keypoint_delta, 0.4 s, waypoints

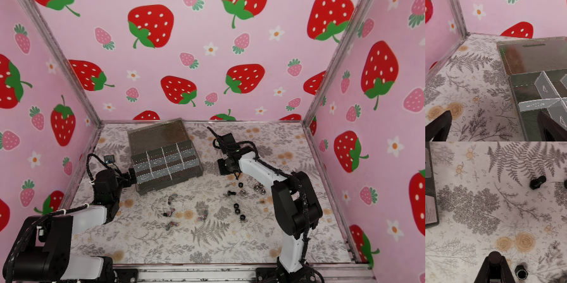R 65 808 509, -9 90 42, 97 -1 24, 13. L -389 787 486, -21 39 90, 98 2 22, 95. Camera 892, 0 78 63, 100 0 0

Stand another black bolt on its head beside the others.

R481539533515401613491402601 L500500500
